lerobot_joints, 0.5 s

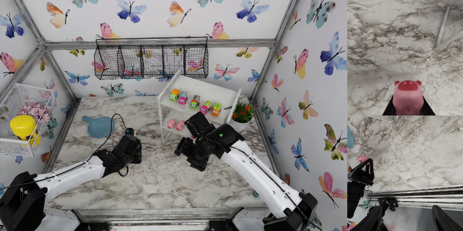R joints 37 75 80 -72 -13 64, 203 -105 241, 17 41 -90, -39 -81 -44, 69. L joints -41 83 49 -20 -17 -32, 305 110 112, 62 -14 -77, -10 -99 11, 23. Camera -122 -61 893, 63 -1 -77, -1 -100 0
{"right_j1.pos": 37.4, "right_j2.pos": 75.0, "right_j3.pos": 80.4, "right_j4.pos": -72.3, "right_j5.pos": -12.7, "right_j6.pos": 64.3, "right_grip.pos": 78, "left_j1.pos": -41.5, "left_j2.pos": 82.7, "left_j3.pos": 49.1, "left_j4.pos": -20.2, "left_j5.pos": -17.2, "left_j6.pos": -32.0, "left_grip.pos": 26}

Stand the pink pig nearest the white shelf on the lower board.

{"right_j1.pos": 35.8, "right_j2.pos": 79.3, "right_j3.pos": 84.1, "right_j4.pos": -77.5, "right_j5.pos": -23.6, "right_j6.pos": 68.1, "right_grip.pos": 79, "left_j1.pos": -52.8, "left_j2.pos": 72.1, "left_j3.pos": 34.0, "left_j4.pos": 5.4, "left_j5.pos": -24.7, "left_j6.pos": -13.2, "left_grip.pos": 22}
